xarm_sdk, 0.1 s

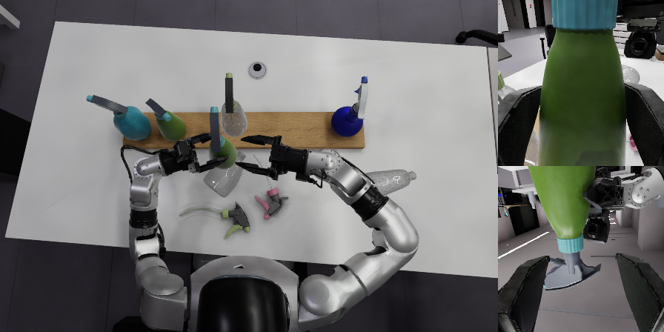R 294 4 245, 18 97 -17, -98 20 8, 49. L 318 58 198, 32 -95 1, -95 -32 4, 51. Camera 140 -20 859, 20 2 -98, 1 -100 -2
right.set_servo_cartesian([294.4, 4.3, 244.6, 154.2, 79.3, -127.0])
right.set_gripper_position(533)
left.set_servo_cartesian([318.1, 57.8, 198.3, 71.6, -87.6, 37.0])
left.set_gripper_position(560)

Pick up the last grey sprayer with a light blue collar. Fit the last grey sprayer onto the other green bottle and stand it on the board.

right.set_servo_cartesian([285.4, 0.6, 215.2, 151.1, 69.2, -136.3])
right.set_gripper_position(549)
left.set_servo_cartesian([339.3, 73.0, 190.3, 41.8, -87.5, 77.8])
left.set_gripper_position(124)
